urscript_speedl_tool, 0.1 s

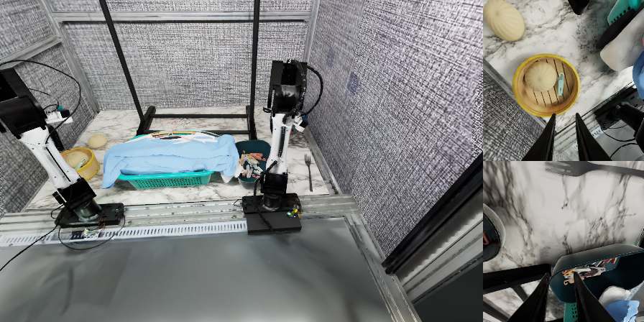R 148 562 793, -4 100 -7, -8 -7 -99, 35. L -661 512 654, 24 96 14, 86 -14 -49, 26. Camera 669, 0 66 75, 100 0 0

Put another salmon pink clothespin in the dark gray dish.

speedl(in_tool([-0.047, 0.155, 0.020, -0.12, 0.06, 0.10]), a=5) # right
rq_move(156) # right
speedl(in_tool([0.000, 0.000, 0.000, 0.00, 0.00, 0.00]), a=5) # left
rq_move(182) # left
